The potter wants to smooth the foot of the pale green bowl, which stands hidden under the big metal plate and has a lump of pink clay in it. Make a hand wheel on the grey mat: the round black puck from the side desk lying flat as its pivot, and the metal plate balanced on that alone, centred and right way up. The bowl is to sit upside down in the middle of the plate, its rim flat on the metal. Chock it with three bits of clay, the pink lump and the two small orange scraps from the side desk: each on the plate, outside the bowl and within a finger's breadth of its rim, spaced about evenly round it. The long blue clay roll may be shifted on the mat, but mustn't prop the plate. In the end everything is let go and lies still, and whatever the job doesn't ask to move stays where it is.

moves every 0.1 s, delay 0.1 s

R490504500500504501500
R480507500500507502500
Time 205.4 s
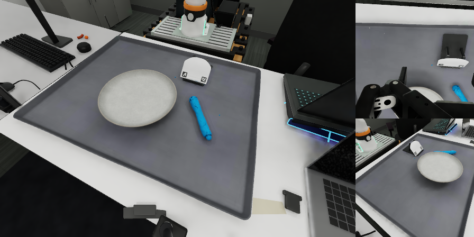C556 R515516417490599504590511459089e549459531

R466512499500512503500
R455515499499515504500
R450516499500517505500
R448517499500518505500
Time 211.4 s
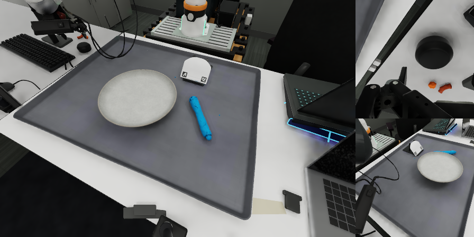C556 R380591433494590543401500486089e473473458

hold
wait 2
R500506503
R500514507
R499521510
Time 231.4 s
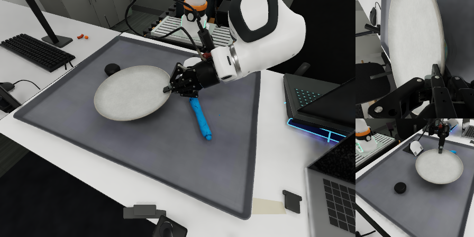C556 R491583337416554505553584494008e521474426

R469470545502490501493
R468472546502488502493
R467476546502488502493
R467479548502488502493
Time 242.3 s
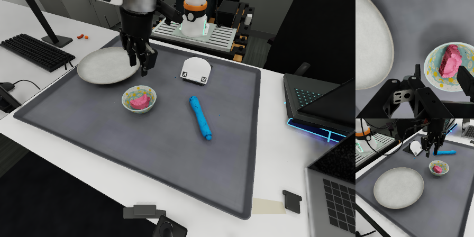C556 R471575349483598500567512427055e510455451

R497522477502512489500
R497521481502511491500
R497520485503509492500
R498519489503508493500
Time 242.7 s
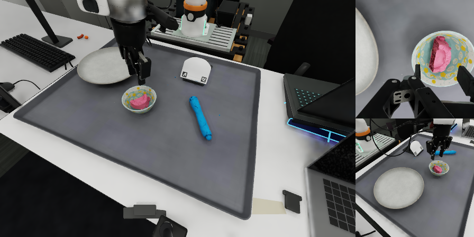C556 R470578342491600498561504421055e506459446

R498518491503508493500
R498517493504508494500
R498517494504507494500
R499517494504507494500
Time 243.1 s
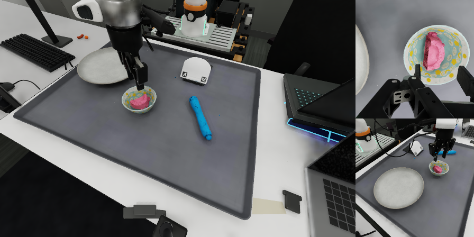C556 R470579338496600497558500418055e504462444

R499517495504507495500
R499516498504506496500
R499515501505505496500
R499514503505505497500
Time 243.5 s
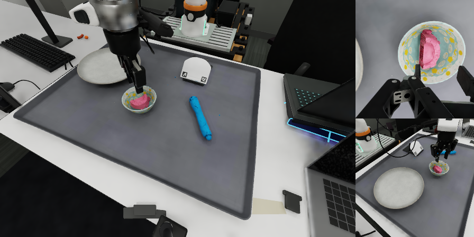C556 R470580335498600496556498417055e503463442

R499514504505505497500
R499514504505504497500
R499514505505504497500
R499512503504504498500
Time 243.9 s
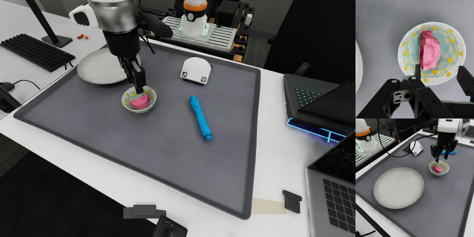C556 R470581336499600497555498416055e502464442

R499509501503503499500
R499504500
hold
R499498500
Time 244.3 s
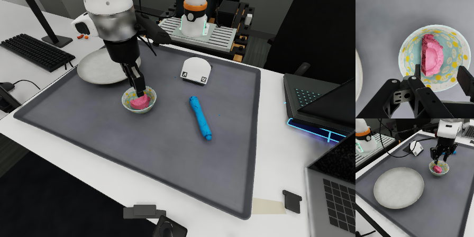C556 R470584336502600500552499415055e500466440

R499498501
R499499502
R499499503
R499499503
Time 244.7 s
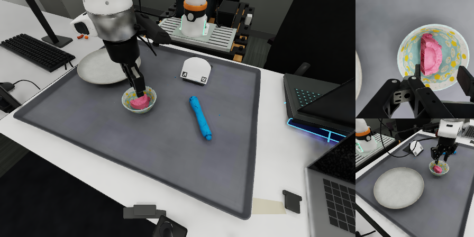C556 R470584336501600500552499415055e500466440

R499499502
R500499502
R500499502
R501499502
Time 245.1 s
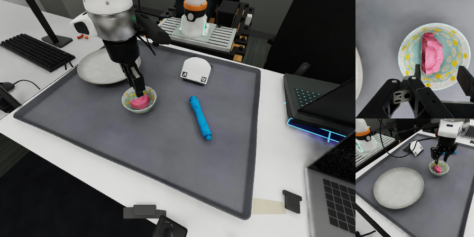C556 R469584336501600500552500415055e500466440

R501507502
R501515502500499500500
R501522502
R500527499499498500500
R499523496
R498523494497498501500
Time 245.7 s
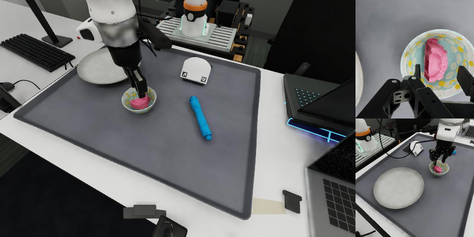C556 R470589338501600503553502415055e500467439

R497521494497498501500
R497520494497498501500
R497516495
R496515494
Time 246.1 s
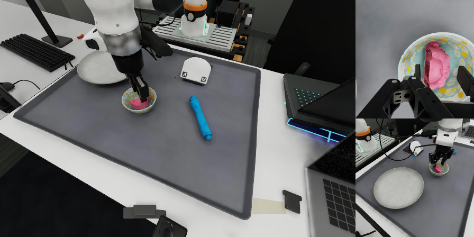C556 R471593338501600502554501416055e499469437

R496514494
R496514494
R497515494
R497516495498498501500
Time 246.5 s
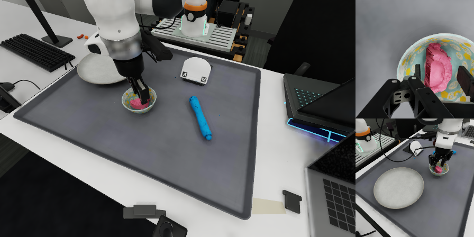C556 R470595338501600502554501416055e498470437

R497514495498498501500
R497511494497498501500
R497508493497499501500
R496506494497499501500
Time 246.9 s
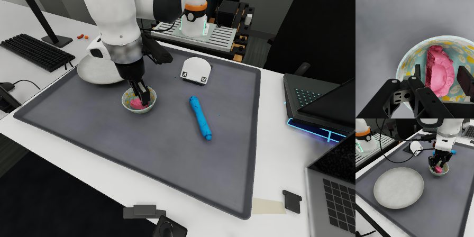C556 R471597338501600503555501416055e497471436

R496505494
R497505494
R498505496
R500505497499498500460
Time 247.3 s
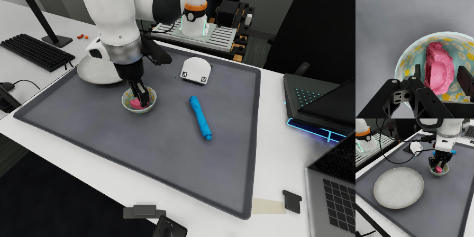C556 R470598337500600501555500416055e497471436

R500503499500499500460
R500501499500499500460
R500499499500499500460
R500499500500499499467
